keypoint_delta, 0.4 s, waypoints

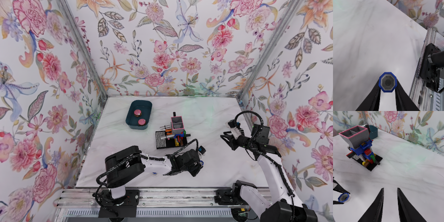R 327 695 395, -52 57 64, 78 0 63, 27. L 194 813 273, 71 67 23, 52 -27 -81, 29. Camera 882, 1 77 63, 100 -1 0

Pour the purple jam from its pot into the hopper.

R500499500497501497504501502 L508534486492485558524459514
